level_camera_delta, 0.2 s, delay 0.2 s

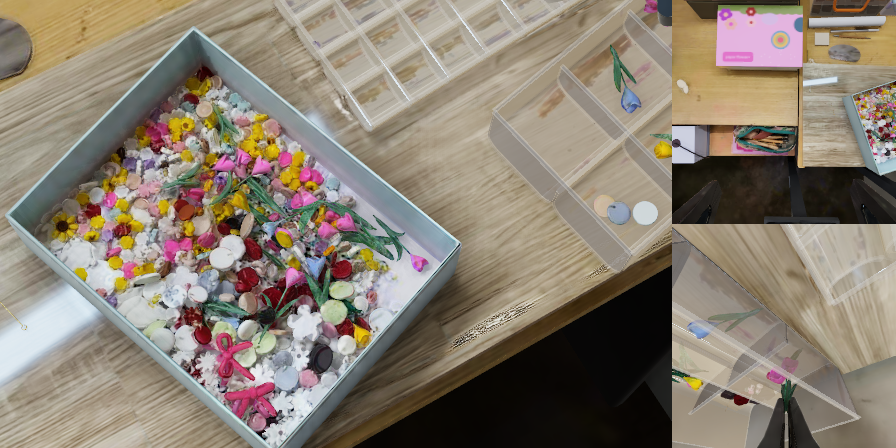R 230 797 408, 24 97 0, 7 -2 100, 5. L -284 531 86, -24 89 39, 86 1 51, 95. Camera 844, 0 95 31, 100 0 0

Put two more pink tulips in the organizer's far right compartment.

R502513497496500500515 L500500500
